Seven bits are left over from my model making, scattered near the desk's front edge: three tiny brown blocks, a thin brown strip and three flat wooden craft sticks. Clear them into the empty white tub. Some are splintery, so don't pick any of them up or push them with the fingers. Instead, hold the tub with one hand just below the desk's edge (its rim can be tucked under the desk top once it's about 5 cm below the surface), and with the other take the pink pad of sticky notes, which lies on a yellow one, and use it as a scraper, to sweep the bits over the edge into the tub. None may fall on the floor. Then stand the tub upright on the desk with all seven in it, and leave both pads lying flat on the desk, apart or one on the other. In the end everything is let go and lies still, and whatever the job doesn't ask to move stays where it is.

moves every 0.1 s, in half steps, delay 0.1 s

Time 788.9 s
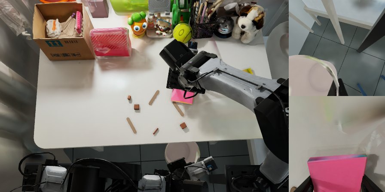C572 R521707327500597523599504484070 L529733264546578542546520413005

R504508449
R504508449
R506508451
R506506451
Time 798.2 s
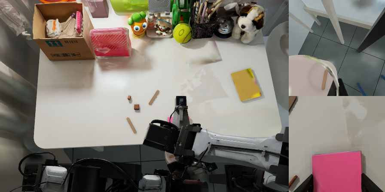C572 R515708290501592540600500498070 L529733264546578542546519413005

R434396462464492501500
R428402445458488494500
R435420432453486485500
R459448430458486481500
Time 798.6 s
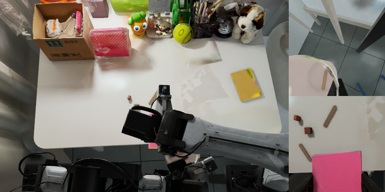C572 R499689288494596527600506500070 L529733264546578542546519413005

R480462439465488483500
R507484455476492484500
R515494472484494487500
R517502480491496492500
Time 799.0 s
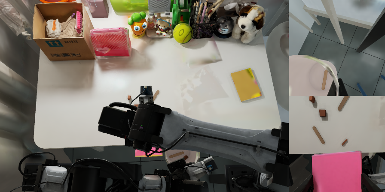C572 R492683282498599513600501503070 L529733264546578542546519413005

R511502485493496495500
R504502489496496498500
R501502492
R499502493
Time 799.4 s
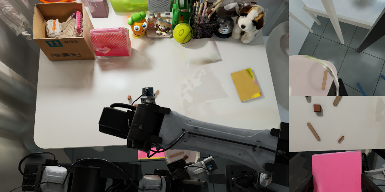C572 R494683280501599510600499504070 L529733264546578542546519413005

R499502496
hold
hold
hold
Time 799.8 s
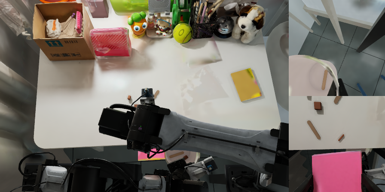C572 R494683280501600509600499505070 L529733264546578542546519413005

hold
R501506520504500502500 L490500501
R501510538508502501500 L482500500
R501514567517504501500 L466500500
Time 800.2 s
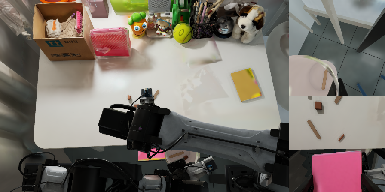C572 R494683280501600509600499506070 L529733264546578542546519413005

R502518592524506503500 L453498497
R505522608528506502500 L452490499
R501518585524504501500 L476478497501500492500
R497516586525502502500 L482472494501500489500
